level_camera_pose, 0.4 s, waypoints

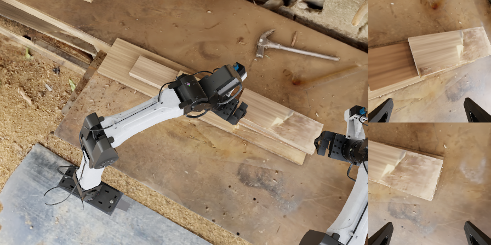R 421 931 236, -11 93 36, 96 18 -19, 95. L 137 935 361, 51 84 18, 70 -28 -65, 94. Camera 1144, 0 95 31, 100 0 0
R605733309489593536596518481095 L534734340551584518570472435094

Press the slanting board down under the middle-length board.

R602731306483592536596524485095 L534732341552582524570474434095
